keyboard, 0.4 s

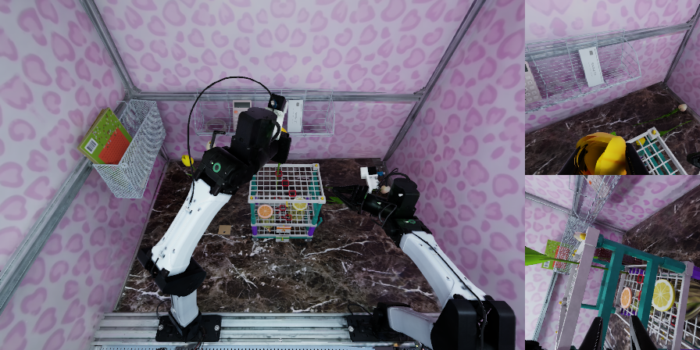R 235 607 426, -81 18 56, 35 91 21, 21. L 42 402 466, 40 36 84, 90 1 -44, 29. Camera 886, -1 77 63, 100 1 0

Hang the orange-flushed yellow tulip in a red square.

L> f3 w1 x4
